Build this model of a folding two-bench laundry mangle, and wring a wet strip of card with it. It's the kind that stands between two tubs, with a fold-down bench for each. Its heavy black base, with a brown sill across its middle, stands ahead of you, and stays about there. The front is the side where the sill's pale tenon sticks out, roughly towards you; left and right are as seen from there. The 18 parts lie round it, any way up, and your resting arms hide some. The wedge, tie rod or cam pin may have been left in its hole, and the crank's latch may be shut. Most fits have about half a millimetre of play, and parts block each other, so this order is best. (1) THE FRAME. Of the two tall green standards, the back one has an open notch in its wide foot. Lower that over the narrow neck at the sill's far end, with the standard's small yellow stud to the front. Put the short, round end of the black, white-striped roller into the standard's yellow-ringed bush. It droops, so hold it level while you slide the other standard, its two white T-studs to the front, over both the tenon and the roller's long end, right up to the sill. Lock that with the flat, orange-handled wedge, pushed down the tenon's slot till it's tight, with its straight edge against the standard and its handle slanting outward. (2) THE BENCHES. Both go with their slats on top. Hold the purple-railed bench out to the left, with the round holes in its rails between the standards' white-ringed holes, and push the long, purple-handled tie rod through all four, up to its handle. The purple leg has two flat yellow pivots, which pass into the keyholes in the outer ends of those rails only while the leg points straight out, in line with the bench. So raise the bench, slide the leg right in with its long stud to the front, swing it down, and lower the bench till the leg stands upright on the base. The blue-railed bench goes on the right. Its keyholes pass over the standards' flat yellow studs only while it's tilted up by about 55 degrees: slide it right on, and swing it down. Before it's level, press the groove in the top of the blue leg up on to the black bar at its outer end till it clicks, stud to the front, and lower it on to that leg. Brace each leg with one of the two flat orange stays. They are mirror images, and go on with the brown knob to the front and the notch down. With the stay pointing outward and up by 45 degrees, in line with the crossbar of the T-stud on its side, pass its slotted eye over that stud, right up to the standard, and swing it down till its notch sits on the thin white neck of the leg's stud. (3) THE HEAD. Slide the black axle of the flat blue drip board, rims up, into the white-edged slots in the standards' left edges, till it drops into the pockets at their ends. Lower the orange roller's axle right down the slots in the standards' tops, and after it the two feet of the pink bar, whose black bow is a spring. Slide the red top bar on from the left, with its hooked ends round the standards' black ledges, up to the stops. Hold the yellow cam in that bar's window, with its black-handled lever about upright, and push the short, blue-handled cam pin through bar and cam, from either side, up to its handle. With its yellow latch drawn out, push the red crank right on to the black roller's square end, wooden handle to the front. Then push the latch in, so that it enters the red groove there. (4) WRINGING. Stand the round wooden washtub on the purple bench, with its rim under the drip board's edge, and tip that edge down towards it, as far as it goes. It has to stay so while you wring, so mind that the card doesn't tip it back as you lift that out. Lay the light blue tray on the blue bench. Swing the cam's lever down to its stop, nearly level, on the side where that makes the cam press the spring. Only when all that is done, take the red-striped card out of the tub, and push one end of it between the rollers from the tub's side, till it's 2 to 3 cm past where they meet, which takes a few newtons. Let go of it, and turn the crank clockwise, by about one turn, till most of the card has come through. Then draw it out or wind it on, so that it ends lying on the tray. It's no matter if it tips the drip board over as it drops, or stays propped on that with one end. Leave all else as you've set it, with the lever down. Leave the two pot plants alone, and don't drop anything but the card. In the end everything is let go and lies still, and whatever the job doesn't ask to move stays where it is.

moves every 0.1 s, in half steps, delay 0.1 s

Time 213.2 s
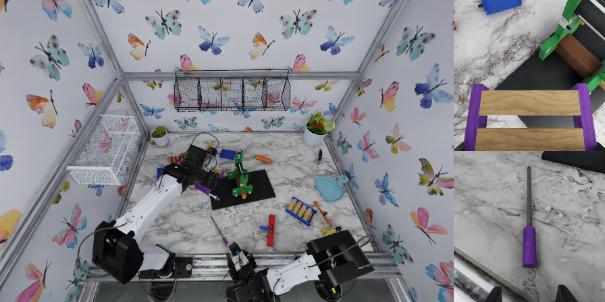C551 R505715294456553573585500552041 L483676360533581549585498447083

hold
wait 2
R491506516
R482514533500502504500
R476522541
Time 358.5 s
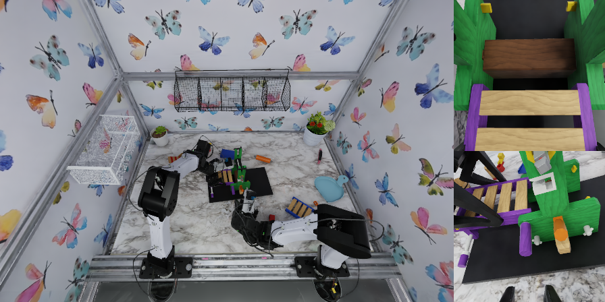C551 R513702342475539589594533511023 L497706375563577507512500401083

R496496502
R496496502
R496496502
R496496502
R496496502
R496498502
R496496500
R496496500
R496498500
R496498500
R498498500
L507504478492502500490
L514508455484504497490
L512508455486504497490
L512508453486502497490
L512508449486502497490
L515508445484502499490
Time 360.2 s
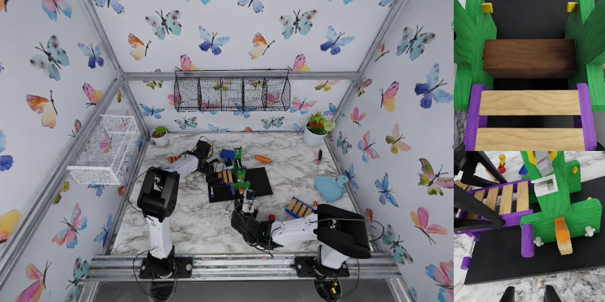C551 R513701342475538589593534511023 L497706375563577509513500401083

L515508443484504499490
L517508441482504499490
L517508439482504499490
L517508437480502497490
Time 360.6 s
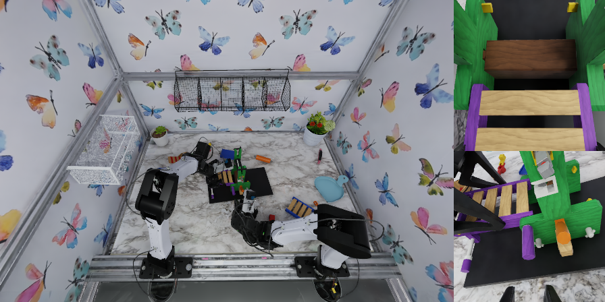C551 R513701342475538589593534511023 L497705374563577511515502401083

L519510435480502497490
L521510435480504497490
L521510433478504497490
L523510433478504497490
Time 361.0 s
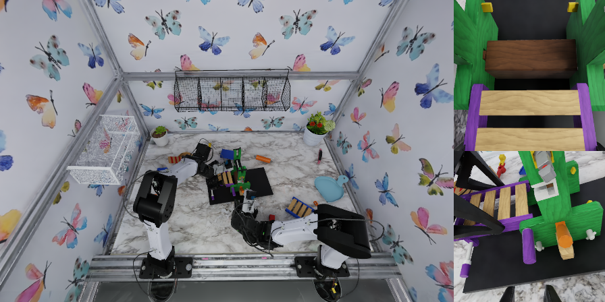C551 R513701342475538589593534511023 L497705373562577513517503402083

L523510431478504497490
L525510431478504495490
L523510441482504495490
L522508451484506495490
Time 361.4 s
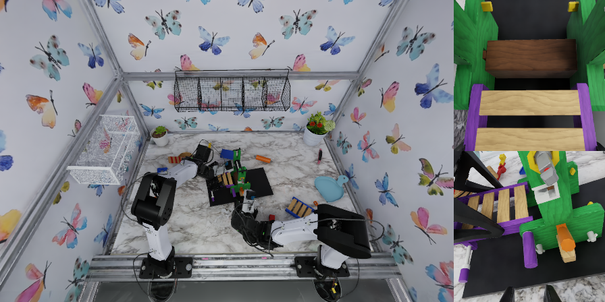C551 R513701342475538589593534511023 L497705371561578515520504402083

L522506461486506495490
L520506467488506495490
L519504473490504498490
L517504479492502498490
L517502479492502498490
L517502479492502498490
L517502479492502498490
L517502479492502498490
L517502479492502498490
L517502479492502498490
L517504479492502498490
L517502479492502498490
L517502479492502498490
L528500465488512491490
L538496454485520487490
L540496454485520487490
L540496452485518487490
L542496450485518487490
L544496448485518487490
L547496446485518487490
L549496446485518487490
L551496444485518487490
L551496442485518487490
L551498442485518485490
